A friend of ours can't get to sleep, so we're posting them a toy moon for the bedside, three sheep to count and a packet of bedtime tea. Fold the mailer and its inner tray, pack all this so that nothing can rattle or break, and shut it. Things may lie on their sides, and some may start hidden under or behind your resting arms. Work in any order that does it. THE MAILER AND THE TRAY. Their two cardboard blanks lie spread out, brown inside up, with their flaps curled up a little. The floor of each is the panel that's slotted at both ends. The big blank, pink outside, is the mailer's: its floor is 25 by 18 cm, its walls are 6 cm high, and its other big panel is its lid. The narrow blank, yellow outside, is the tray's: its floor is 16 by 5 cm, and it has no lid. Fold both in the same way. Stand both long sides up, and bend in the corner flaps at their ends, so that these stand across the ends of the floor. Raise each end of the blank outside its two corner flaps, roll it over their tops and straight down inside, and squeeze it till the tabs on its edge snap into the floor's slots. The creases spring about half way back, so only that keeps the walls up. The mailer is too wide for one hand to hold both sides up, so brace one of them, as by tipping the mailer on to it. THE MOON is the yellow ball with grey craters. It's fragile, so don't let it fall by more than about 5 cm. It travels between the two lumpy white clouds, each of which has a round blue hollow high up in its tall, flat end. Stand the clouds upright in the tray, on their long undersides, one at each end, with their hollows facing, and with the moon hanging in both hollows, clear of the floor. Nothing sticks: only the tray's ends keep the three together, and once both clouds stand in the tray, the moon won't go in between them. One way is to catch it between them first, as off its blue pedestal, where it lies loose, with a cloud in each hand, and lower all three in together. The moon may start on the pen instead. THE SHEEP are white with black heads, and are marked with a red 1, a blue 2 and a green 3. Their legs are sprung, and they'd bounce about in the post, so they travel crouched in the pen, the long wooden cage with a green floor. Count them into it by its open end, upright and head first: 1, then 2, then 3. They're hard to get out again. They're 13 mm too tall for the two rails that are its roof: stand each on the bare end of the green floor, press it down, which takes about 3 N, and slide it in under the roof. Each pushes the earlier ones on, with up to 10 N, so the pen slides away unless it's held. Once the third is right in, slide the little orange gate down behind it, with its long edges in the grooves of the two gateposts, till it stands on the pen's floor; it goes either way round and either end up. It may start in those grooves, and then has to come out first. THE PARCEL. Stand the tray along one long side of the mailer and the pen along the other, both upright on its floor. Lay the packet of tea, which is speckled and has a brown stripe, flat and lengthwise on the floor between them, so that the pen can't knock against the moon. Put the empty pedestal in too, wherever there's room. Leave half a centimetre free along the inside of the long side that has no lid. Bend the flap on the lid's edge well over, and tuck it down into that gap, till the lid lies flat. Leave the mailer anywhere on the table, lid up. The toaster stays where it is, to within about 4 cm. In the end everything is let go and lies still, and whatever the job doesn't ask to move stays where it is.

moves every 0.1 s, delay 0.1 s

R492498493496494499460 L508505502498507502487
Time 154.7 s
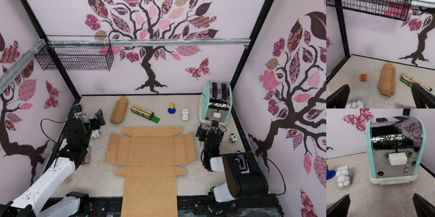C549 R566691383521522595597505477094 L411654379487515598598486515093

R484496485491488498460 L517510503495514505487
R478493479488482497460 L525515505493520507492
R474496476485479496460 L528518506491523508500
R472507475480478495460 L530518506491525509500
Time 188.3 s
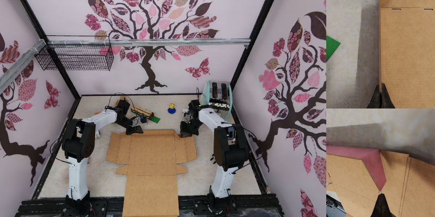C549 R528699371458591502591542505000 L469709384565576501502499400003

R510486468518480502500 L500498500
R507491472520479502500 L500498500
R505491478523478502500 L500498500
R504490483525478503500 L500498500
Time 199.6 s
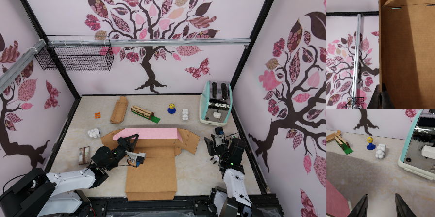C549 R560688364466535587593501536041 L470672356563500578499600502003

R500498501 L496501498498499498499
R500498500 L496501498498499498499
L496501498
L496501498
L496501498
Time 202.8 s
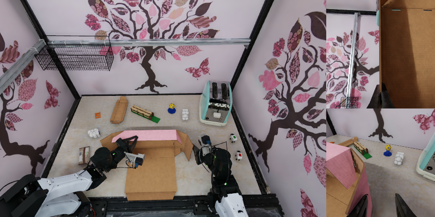C549 R538681349459527587590499543041 L469673354563504578500600495003

R503519505492507499500 L502531496490502508499
R521515524494506498500 L502531496491502508499
R523511538497506499500 L502530496491502507499
R503501539 L501529496491502507499
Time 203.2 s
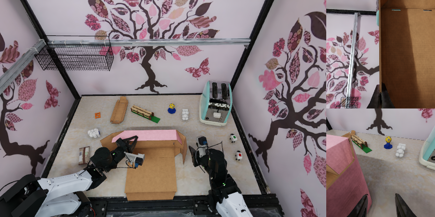C549 R543691354469541586594503533041 L469673354563504578500600494003

R479486529508492501500 L501527495492502507499
R475475524512494501500 L501527495492502507499
R472469514513496501500 L501528495491502507499
R475470509512500502500 L501528496491502507499
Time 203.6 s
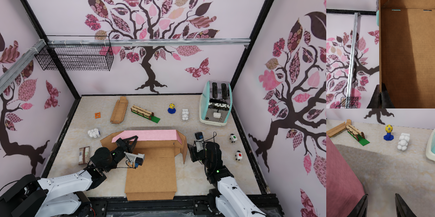C549 R534692358461541583591502542041 L469673354563504578500600494003

R486478506509503502500 L501528496491502507499
R490483504507504503500 L502529495491502507499
R488484502506502503500 L502528495491502507499
R486485501506501503500 L502528495491502507499
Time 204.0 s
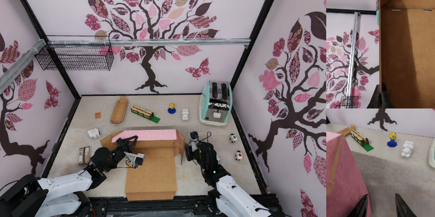C549 R531691358464540584592500539041 L469673354562504578500600494003

R488485501505500503500 L502529495491502507499
R489485502505500504500 L502529495491502507499
R489485503505499504500 L502529495491502507499
R487485502505498504500 L502528495491502507499
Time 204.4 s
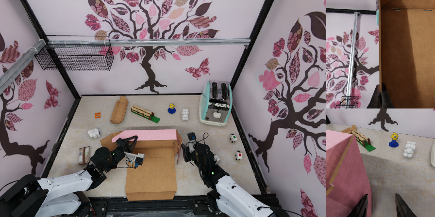C549 R528690356464539585592500539041 L469673354562504578500600494003

R486485502505497504500 L502528495491502507499
R486484503505497504500 L502528495491502507499
R489484504505497504500 L502529495491502507499
R491483504505498504500 L502529495491502507499
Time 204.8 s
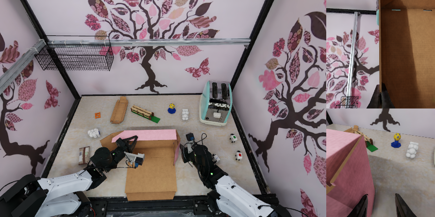C549 R526690356463539584591500540041 L469673354562504578500600494003

R492483505505498504500 L502528495491502507499
R492483505505498504500 L502528495491502507499
R492484505505498504500 L502528495491502507499
R492483504505498504500 L502529495491502507499
R492483505505498504500 L502529495491502507499
R492483504505498504500 L502529495491502507499
R492484504505498503500 L502528495491502507499
R492483505506498504500 L502528495491502507499
R492484505505498503500 L502528495491502507499
R492484505505498504500 L502529495491502507499
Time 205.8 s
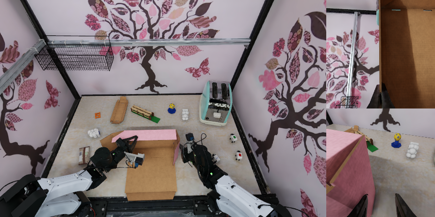C549 R526690356463539584592500540041 L469673354562504578500600494003

R492483504505498504500 L502529495491502507499
R492483504505498504500 L502528495491502507499
R493483505505498504500 L502528495491502507499
R493484505505498503500 L502528495491502507499
R493484504505498503500 L502529495491502507499
R492484504505498503500 L502529495491502507499
R493484505505498503500 L502529495491502507499
R493485505505498503500 L502528495491502507499
R493484505505498504500 L502528495491502507499
R493484504505497504500 L502528495491502507499
R492484504505497504500 L502528495491502507499
R492484504505498504500 L502528495491502507499
R492485505505497503500 L502529495491502507499
R494484498504492503510 L502529495491502507499
R496482491503486503510 L502528495491502507499
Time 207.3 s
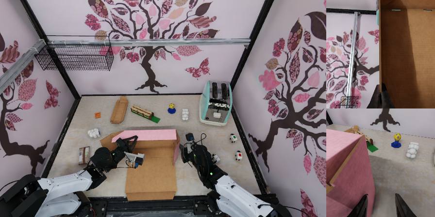C549 R526690356463539584591500541045 L469673354562504578500600494003

R493484483503481503507 L502528495491502507499
R488487477502478502500 L502529495491502507499
R479495479500481500500 L502529495491502507499
R473500484499484499500 L502528495491502507499
